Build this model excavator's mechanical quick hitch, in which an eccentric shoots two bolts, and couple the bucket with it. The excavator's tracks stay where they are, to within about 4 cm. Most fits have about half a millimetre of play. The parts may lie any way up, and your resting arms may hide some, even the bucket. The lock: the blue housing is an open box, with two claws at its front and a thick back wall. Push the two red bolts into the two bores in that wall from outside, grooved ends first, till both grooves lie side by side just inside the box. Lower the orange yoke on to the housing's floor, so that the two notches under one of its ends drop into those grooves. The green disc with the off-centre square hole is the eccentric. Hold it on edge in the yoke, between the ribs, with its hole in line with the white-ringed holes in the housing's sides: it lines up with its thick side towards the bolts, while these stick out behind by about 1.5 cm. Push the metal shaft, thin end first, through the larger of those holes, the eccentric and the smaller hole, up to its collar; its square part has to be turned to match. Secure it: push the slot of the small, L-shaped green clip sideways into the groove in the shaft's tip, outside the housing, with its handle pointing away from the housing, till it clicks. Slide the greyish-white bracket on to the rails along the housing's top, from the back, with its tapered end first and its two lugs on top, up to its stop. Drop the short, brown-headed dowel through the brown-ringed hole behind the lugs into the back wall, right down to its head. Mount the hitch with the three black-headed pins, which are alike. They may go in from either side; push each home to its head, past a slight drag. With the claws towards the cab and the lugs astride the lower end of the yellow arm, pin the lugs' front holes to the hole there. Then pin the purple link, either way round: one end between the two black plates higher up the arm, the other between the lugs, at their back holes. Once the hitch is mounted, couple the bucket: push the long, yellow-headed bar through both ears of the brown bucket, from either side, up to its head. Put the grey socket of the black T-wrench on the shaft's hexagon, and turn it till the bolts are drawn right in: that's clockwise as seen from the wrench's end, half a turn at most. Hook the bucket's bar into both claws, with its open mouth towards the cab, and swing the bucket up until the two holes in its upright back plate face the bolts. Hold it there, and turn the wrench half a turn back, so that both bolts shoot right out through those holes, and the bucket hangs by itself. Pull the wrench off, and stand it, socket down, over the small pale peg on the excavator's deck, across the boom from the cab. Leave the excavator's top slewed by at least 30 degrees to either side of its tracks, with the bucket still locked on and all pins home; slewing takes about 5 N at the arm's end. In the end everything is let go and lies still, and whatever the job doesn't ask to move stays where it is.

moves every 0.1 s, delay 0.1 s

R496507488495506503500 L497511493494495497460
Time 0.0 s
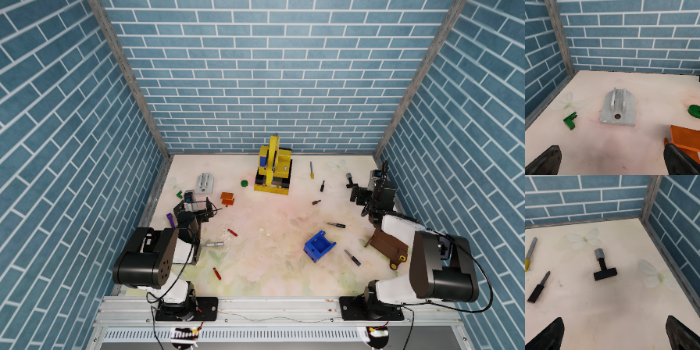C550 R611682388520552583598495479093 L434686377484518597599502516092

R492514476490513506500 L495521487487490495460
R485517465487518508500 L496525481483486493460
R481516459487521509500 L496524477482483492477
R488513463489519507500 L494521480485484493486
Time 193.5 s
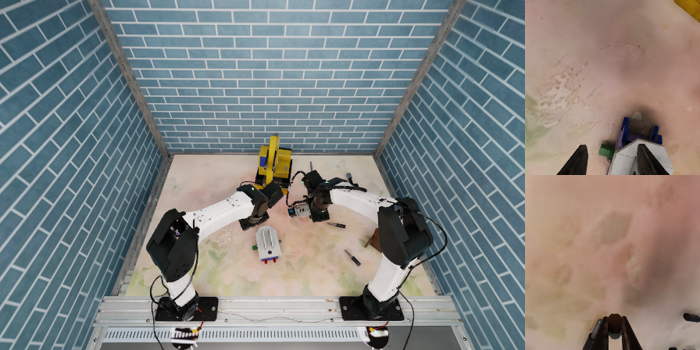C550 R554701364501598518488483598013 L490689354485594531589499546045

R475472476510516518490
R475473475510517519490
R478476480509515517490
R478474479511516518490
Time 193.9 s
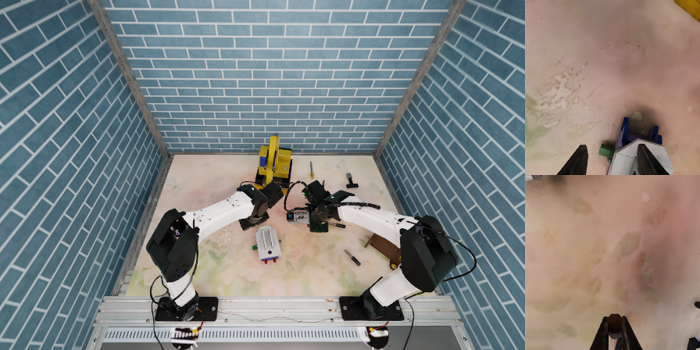C550 R549696353492597524504476597013 L490689354485594531589499546045

R476472479512519519490
R475472474513521521490
R474469477515523523490
R475471483515525524490
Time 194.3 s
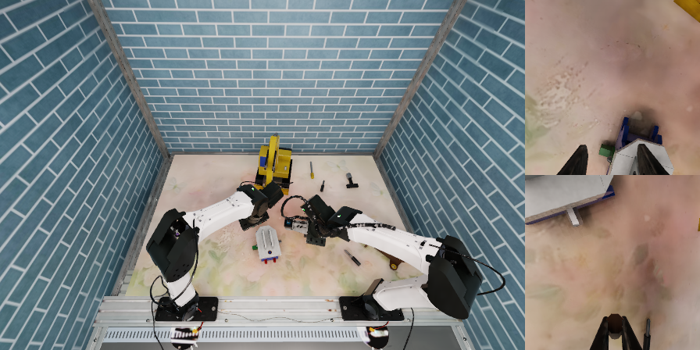C550 R543691342483593533521471593013 L490689354485594531589499546045

R475472486515525524490
R475473489515526525490
R475472491515526526490
R475472495515526528490
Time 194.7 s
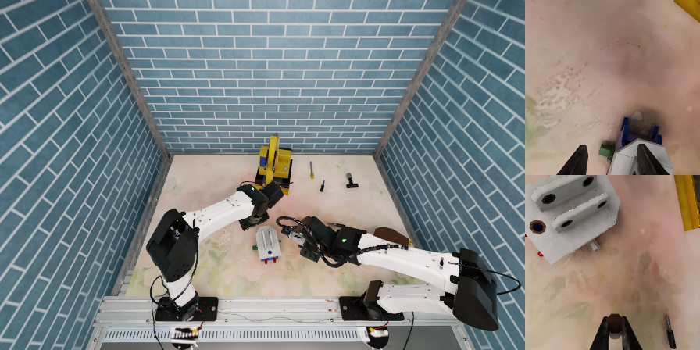C550 R536688333475585546542466584013 L490689354485594531589499546045

R475472497515526529490
R475473499515526529490
R474474500515525530490
R474477503515525529490
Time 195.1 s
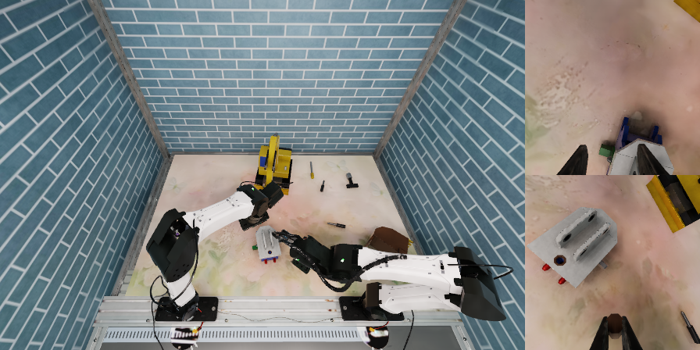C550 R529685328470575560562468571013 L490689354485594531589499546045

R475481504514525529490
R476481506514525529490
R476481507513524530490
R477482508513523529490
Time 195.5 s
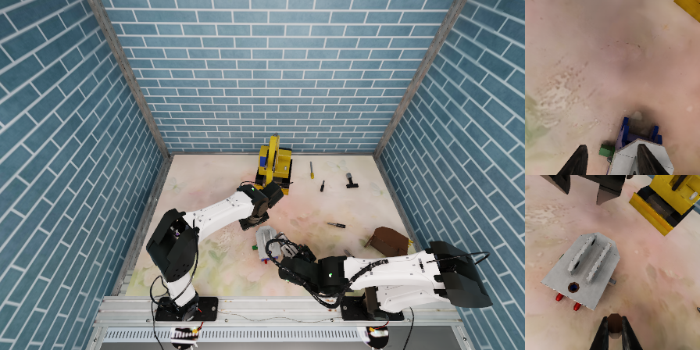C550 R522686326471563572579473555013 L490689354485594531589499546045

R476483508513522528490
R474482508513521528490
R472480508513521528490
R474480508512519527490
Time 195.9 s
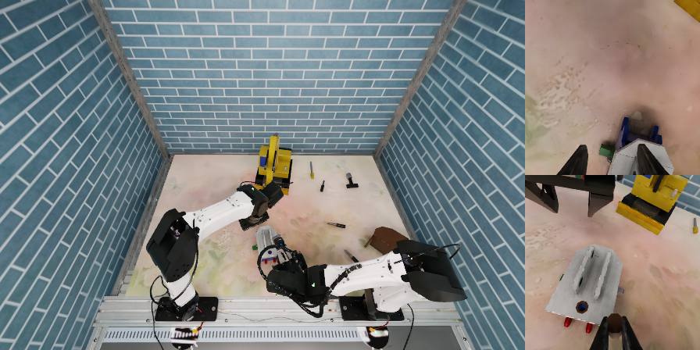C550 R517689327477552582591482538013 L490689354485594531589499546045

R477481507511516524490
R483481506510512520490
R486483504508509516490
R488485503507507514490
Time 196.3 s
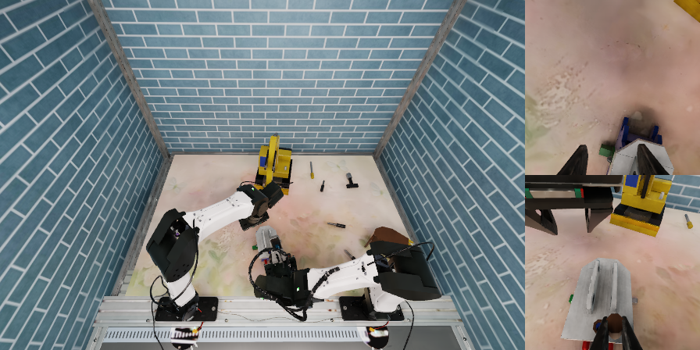C550 R513690329481543588597492524013 L490689354485594531589499546045

R489487502506506512490
R490488502506504510490
R491488501505503508490
R492490501505502507490
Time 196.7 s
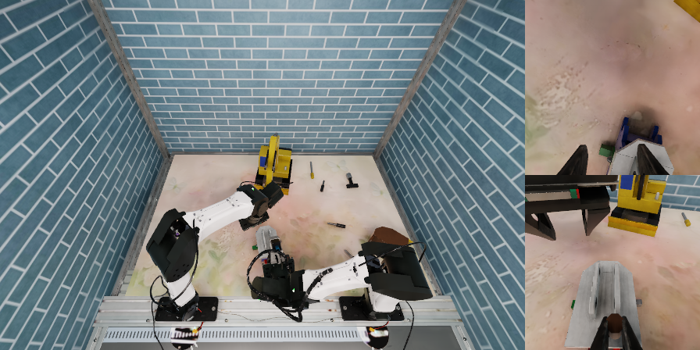C550 R512691329483540590598496520013 L490689354485594531589499546045

R493490500504502506490
R493490500504501506490
R494490500503501505490
R494490499503501505490
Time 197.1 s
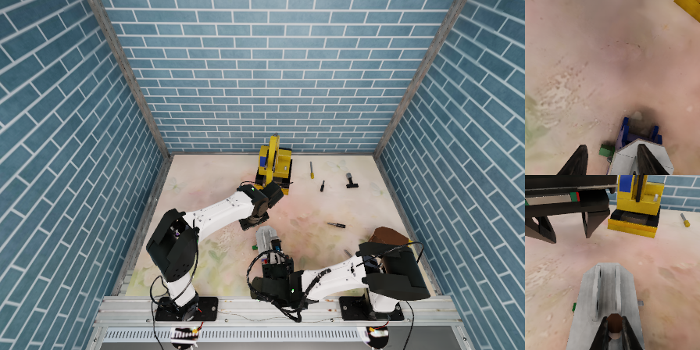C550 R511691330483539591598498519013 L490689354485594531589499546045

R494490499503501504490
R494490499503501504490
R495490500502501504490
R496491501502501504490
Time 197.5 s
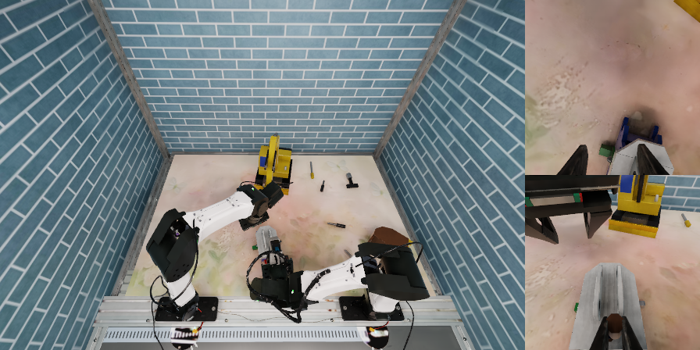C550 R510690329482538591598498520013 L490689354485594531589499546045

R498492501502501503490
R499494501
R499496500
R499497500
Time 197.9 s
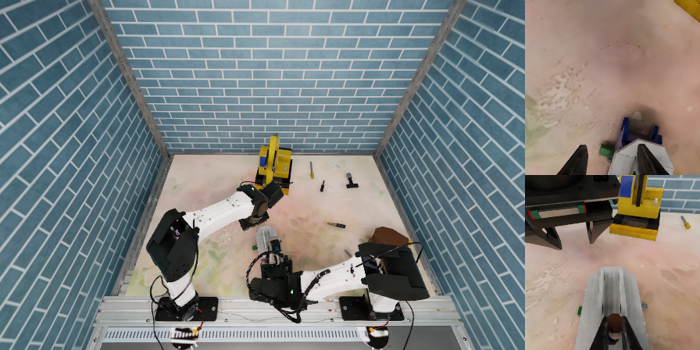C550 R510689329482536592598500519013 L490689354485594531589499546045

R499498500
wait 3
R499500500
hold
R499501500
R499503500
R499504500
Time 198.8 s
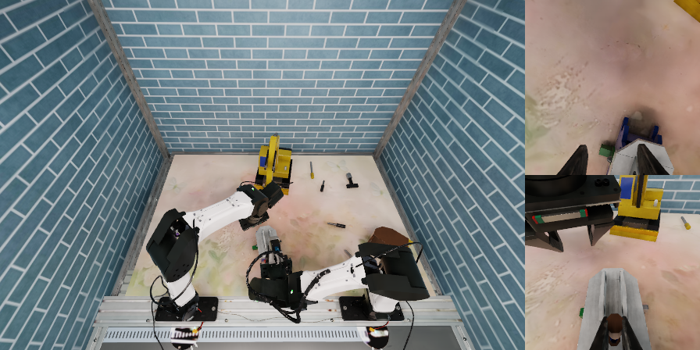C550 R509689329482535592598501519013 L490689354485594531589499546045

R499507500
R500509500
R501511500
R502514500
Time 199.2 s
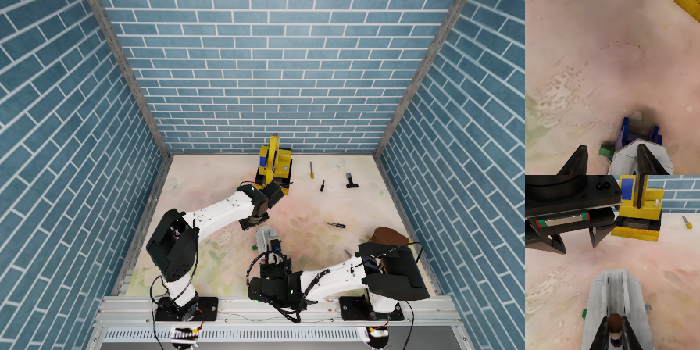C550 R509688329481535592598504518013 L490689354485594531589499546045

R503515500500500497490
R504516500500500496490
R505514500500500496490
R506513500500500495490
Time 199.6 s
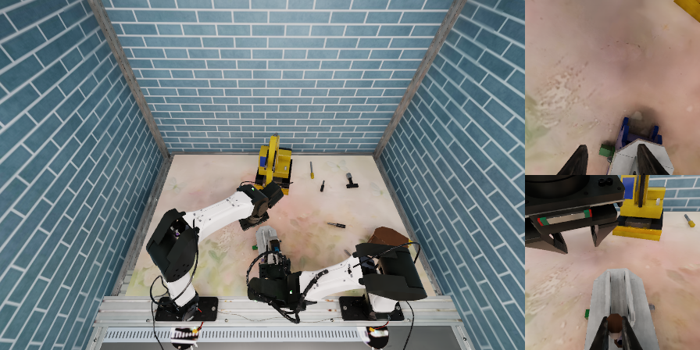C550 R508689329481535592598505518013 L490689354485594531589499546045

R506513500499500495490
R506513500500500495490
R506513500500500495490
R506511500500500495490
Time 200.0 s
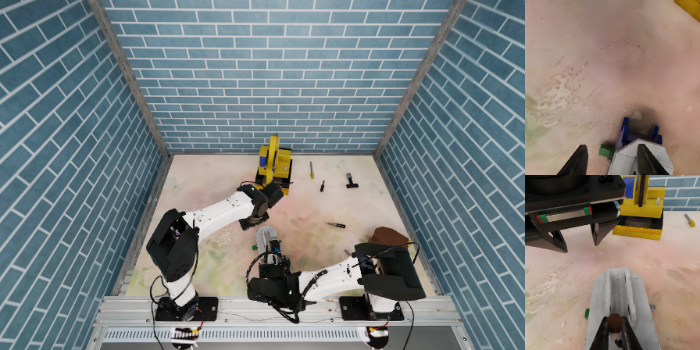C550 R508690329481535592598504518013 L490689354485594531589499546045

R505507500500500497490
R503506500
R503506500
R501504500
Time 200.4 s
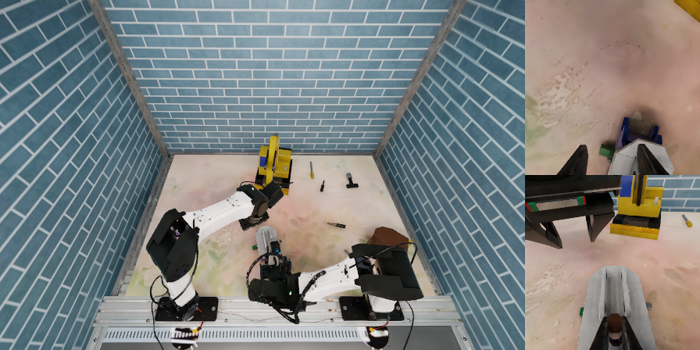C550 R509691330482534592598502518013 L490689354485594531589499546045

hold
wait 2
R500505500
R500508500
R500512500
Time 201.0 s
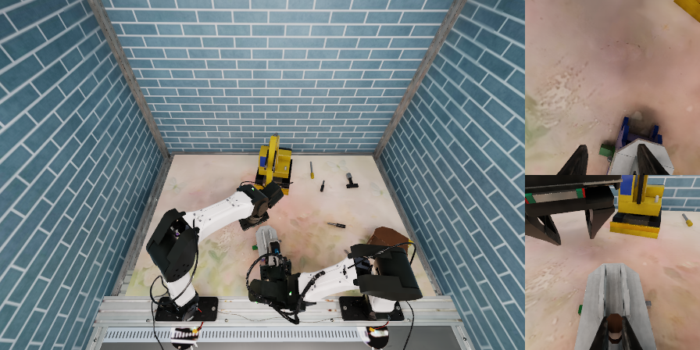C550 R509692329482535592598501518013 L490689354485594531589499546045

R500512501499500501490
R499508501
R499506500499500501490
R499506499498500500490
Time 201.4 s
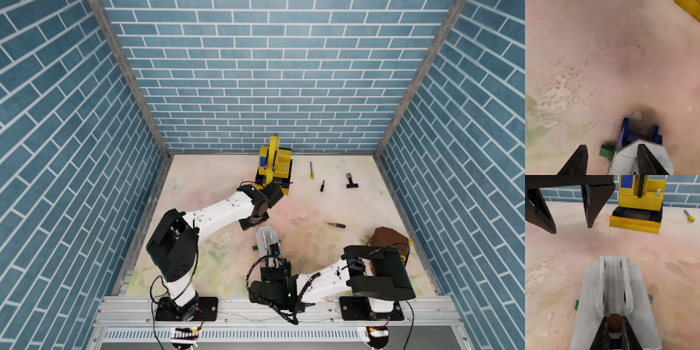C550 R510696329482536592598500519013 L490689354485594531589499546045

R499505499
R499506499498499500490
R499507498497499500490
R499508498497499499490
